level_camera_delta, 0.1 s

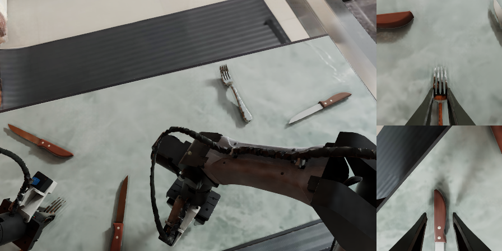R -2 680 112, -17 93 -31, -87 1 50, 48. L -327 679 112, 22 90 37, 86 0 -51, 25. Camera 701, 0 89 45, 100 0 0

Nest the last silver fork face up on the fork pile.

R485435517497513504494 L500500500500500500475
